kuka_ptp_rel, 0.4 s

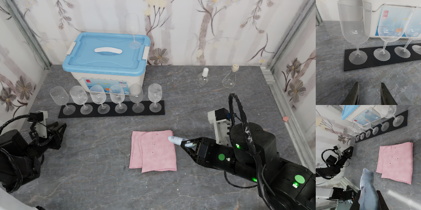R joints 41 51 40 -21 -12 53, 211 -76 219, 50 70 -51, 15 -65 -75, 21. L joints 29 104 21 57 40 13, 361 391 53, 92 -21 -34, -19 -98 8, 33. Camera -6 -2 712, 58 2 -81, 2 -100 -1

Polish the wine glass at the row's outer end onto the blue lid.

R: PTP_REL {A1 0.31, A2 -0.11, A3 -0.08, A4 0.00, A5 0.24, A6 0.17}
R: GRIP(0.0)
L: PTP_REL {A1 -2.54, A2 13.16, A3 5.14, A4 10.97, A5 -4.48, A6 -4.54}
